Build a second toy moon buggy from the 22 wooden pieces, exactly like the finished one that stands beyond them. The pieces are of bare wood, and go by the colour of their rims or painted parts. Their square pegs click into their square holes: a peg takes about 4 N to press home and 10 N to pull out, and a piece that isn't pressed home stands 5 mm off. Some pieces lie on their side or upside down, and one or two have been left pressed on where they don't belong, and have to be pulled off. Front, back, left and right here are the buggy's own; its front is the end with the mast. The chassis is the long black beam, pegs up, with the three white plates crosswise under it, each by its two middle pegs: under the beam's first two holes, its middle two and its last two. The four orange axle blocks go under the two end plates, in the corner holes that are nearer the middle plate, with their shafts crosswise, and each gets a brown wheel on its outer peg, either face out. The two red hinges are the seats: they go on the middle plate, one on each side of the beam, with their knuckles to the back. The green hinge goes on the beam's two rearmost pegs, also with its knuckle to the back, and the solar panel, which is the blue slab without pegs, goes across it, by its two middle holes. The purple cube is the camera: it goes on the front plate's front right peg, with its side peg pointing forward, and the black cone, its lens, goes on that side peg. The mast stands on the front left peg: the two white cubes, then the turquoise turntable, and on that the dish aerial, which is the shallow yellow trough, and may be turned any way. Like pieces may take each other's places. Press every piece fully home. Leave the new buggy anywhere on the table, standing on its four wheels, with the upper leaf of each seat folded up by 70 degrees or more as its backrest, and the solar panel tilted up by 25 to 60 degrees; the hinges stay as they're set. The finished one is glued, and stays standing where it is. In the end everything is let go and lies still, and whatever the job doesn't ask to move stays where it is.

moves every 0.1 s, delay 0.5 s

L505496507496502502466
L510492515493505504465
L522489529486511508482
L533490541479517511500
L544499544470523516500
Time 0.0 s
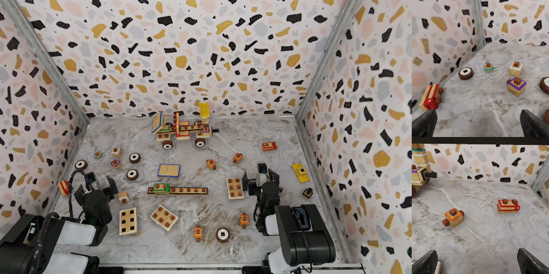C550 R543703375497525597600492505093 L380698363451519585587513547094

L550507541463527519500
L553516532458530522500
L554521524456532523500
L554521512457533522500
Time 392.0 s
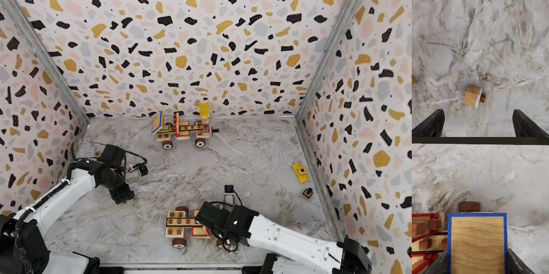C550 R510695324503587550600497499063 L415699354507597524548517414077

R514528479488499494490
R515529476486499493490
R517527478486499491490
R517526478486499491490
R512518485491499494490
R506509492496499497490
R503503496498500498490
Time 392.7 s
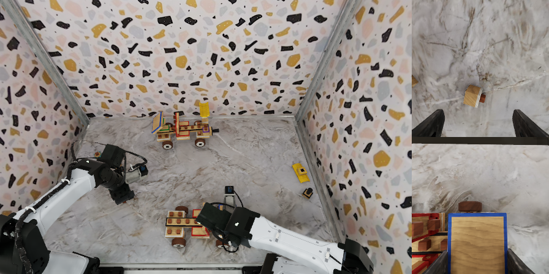C550 R510696324501586551600500498063 L415699354507597524548517414077

R502496499500500499490
R502497499
R502497499
R502497499
R502497499
R502497499
R502497499
R502497499
R501497499
R501497499
R500498500
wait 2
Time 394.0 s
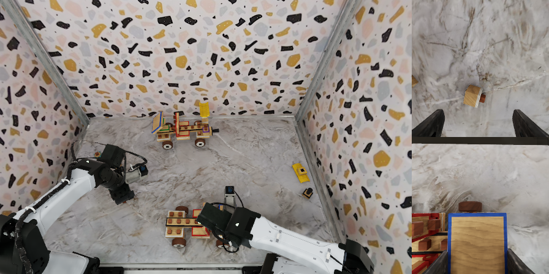C550 R510696324501586551600499498063 L415699354507597524548517414077

hold
hold
hold
hold
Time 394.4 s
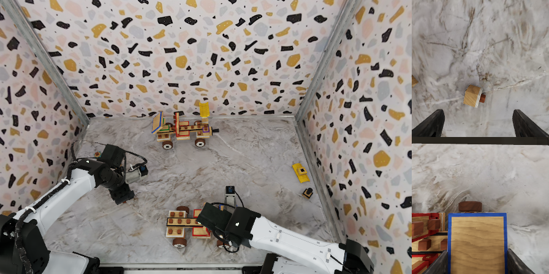C550 R511696324502586550600499498063 L415699354507597524548517414077

R499501500
R499502500
R499502500500500501515
R499502501500500501515
R499502500500500501514
R499502500
R498502500
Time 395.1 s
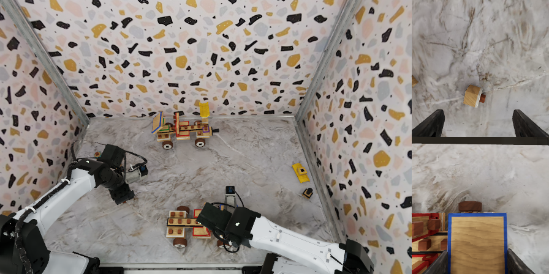C550 R511696324502586550600498498063 L415699354507597524548517414077

R499502500
R498494495
R498486490
R499467487
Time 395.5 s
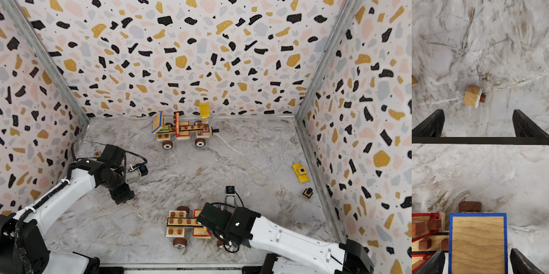C550 R511696324502586550600498498077 L415699354507597524548517414077

R501452486499502500500
R505459495494503498500
R510475502488503495500
R513494505484502493500
R509500503482499495500
R503501501483496498500
R500500501484496500500
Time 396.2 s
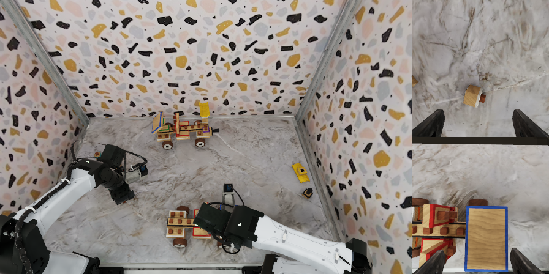C550 R507682321497586551600503501077 L415699354507597524548517414077

R499502501486496501500
R498502500487496502500
R498506498490496502500
R497509498491496503500
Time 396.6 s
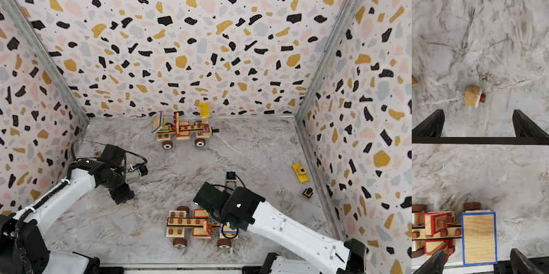C550 R511679326504591540600498495077 L415699354507597524548517414077

R497513497493497502500
R497518499495498502500
R497517497496498501500
R498514497496499501500
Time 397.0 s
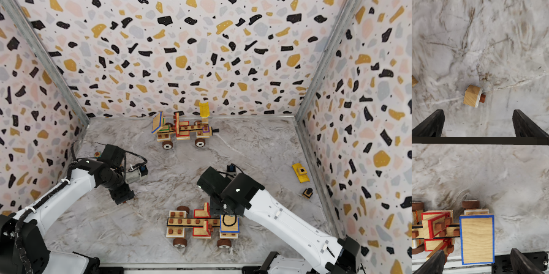C550 R511679328503595531600498496077 L415699354507597524548517414077

R497508497497499502500
R498507497497499502500
R499507496496500501500
R499507495496500501500
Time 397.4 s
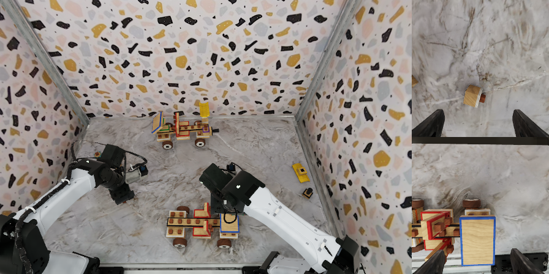C550 R511682328502596529600498498077 L415699354507597524548517414077

R499506496497500501500
R499504497
R500502498
hold
